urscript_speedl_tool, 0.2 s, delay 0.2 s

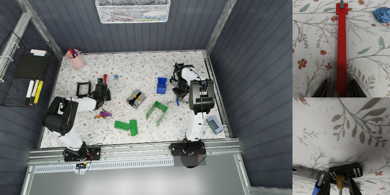R 232 939 488, 9 98 -17, 86 1 51, 30. L -282 950 525, -9 72 68, 99 2 11, 36. Camera 965, 0 89 46, 100 0 0

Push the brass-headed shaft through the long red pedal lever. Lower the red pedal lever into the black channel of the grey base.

speedl(in_tool([0.001, 0.002, 0.000, 0.00, 0.00, 0.00]), a=5) # right
rq_move(175) # right
speedl(in_tool([-0.003, -0.002, 0.000, 0.00, 0.00, 0.00]), a=5) # left
rq_move(156) # left
